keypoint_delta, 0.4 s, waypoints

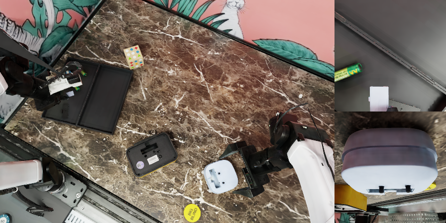R 179 667 48, -56 81 -18, 30 -1 -95, 96. L -325 670 282, 30 94 17, 36 5 -93, 0. Camera 753, 0 94 33, 100 0 0

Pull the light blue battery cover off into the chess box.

R500501500499499504501499495 L486537512506496510510496502
